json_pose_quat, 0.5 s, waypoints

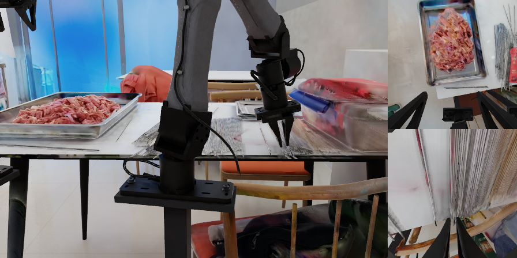R 256 -435 29, 1 -24 -97, 9 -97 24, 13. L 278 268 305, 47 -2 -88, -2 -100 1, 92. Camera -524 -353 262, 95 17 -26, 18 -98 0
{"right": {"position": [0.256, -0.435, 0.029], "rotation": [0.122, 0.991, 0.047, -0.003], "gripper": 0.013}, "left": {"position": [0.278, 0.268, 0.305], "rotation": [0.009, 0.970, -0.010, 0.244], "gripper": 0.092}}

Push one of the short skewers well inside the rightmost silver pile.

{"right": {"position": [0.258, -0.438, 0.015], "rotation": [0.121, 0.991, 0.048, -0.004], "gripper": 0.012}}
